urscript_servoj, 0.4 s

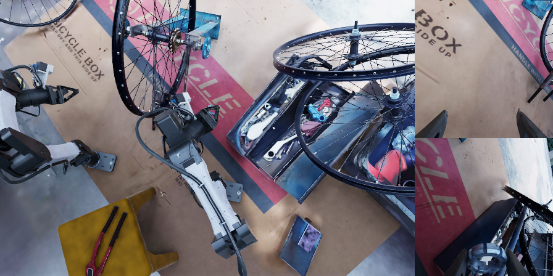R joints 43 52 51 -55 49 -15, 236 -217 230, 79 -29 -54, 29 -60 75, 41. L joints 48 75 57 -68 43 40, 230 348 154, 53 -42 -73, -4 -88 48, 79. Camera 24 -340 1013, 16 15 -98, 22 -97 -11
servoj([0.7584, 0.9014, 0.8893, -0.9606, 0.8607, -0.2571]) # right
rq_move(142) # right
servoj([0.8291, 1.3137, 0.9900, -1.1899, 0.7528, 0.7014]) # left
rq_move(35) # left

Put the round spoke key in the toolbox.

servoj([0.0786, 1.0281, 1.1981, -1.3153, 0.4503, -0.8875]) # right
rq_move(255) # right
servoj([1.0187, 1.5525, 1.1613, -1.1054, 0.5626, 1.0097]) # left
rq_move(33) # left
